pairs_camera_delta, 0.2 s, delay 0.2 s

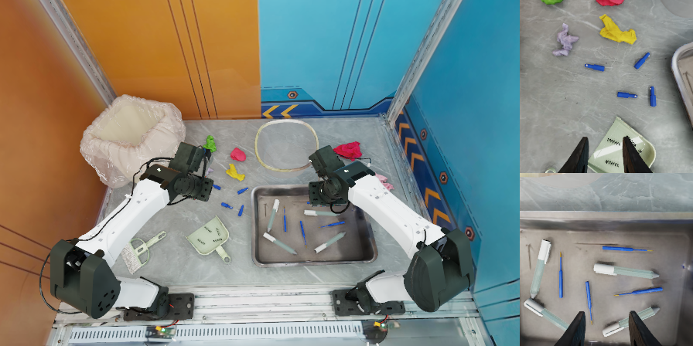R 186 79 856, -4 27 96, 100 -2 5, 38. L -176 48 862, 14 13 98, 95 25 -17, 31. Camera 912, -2 -55 -84

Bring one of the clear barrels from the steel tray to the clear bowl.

R: position x=+3 y=+23 z=-30 rotation rx=-8.1 ry=+3.4 rz=-0.8 grip=-1 | L: position x=+3 y=+22 z=-23 rotation rx=-7.8 ry=-0.5 rz=+2.6 grip=-1
